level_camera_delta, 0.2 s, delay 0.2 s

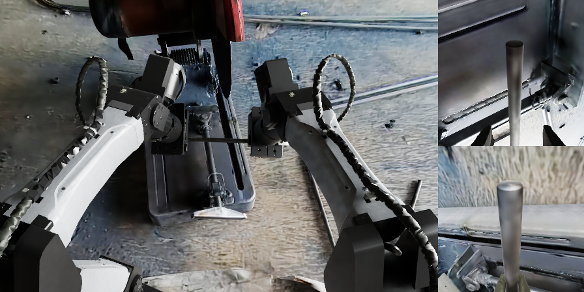R 80 592 381, -18 92 35, -4 35 -94, 10. L -83 574 381, 19 90 39, 2 -40 91, 40. Camera 742, 0 85 53, 100 0 0

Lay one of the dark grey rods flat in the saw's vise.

R500493513505497501490 L442486480487495500499
